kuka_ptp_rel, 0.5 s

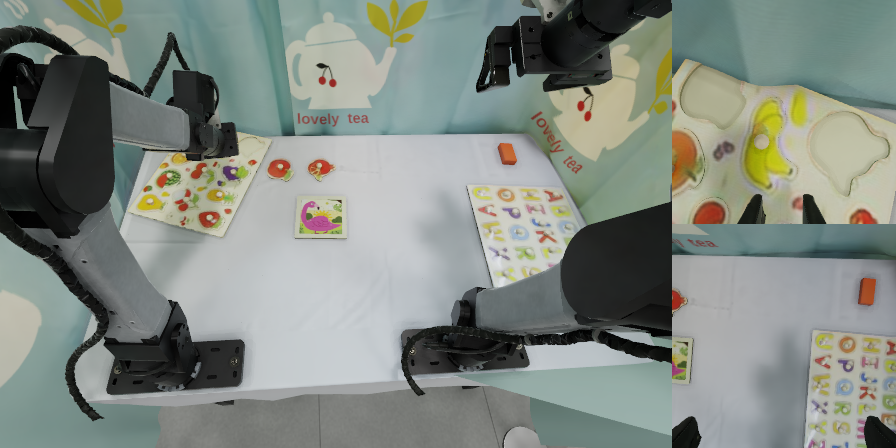R joints -13 78 99 -84 -7 -12, 279 -274 313, 47 1 -88, 1 -100 -1, 93. L joints -5 103 54 2 -6 -7, 449 210 59, 68 5 -73, 8 -100 0, 23. Camera -104 3 580, 54 -6 -84, -6 -100 3

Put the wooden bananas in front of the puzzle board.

L: PTP_REL {A1 0.16, A2 3.22, A3 3.23, A4 -1.80, A5 -1.96, A6 -2.30}
L: GRIP(24.4)
